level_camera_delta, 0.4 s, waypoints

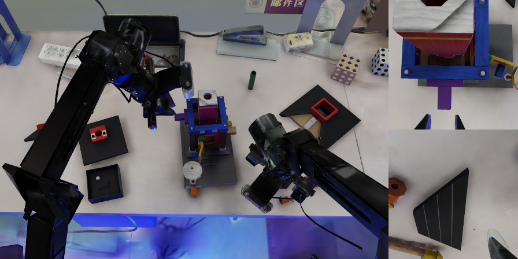R 190 805 319, 15 97 19, -73 -2 68, 84. L -62 678 429, 49 87 5, 8 2 -100, 22. Camera 862, -1 88 48, 100 1 0

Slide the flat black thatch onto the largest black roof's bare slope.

R510541509500500497501 L500500500500500500499
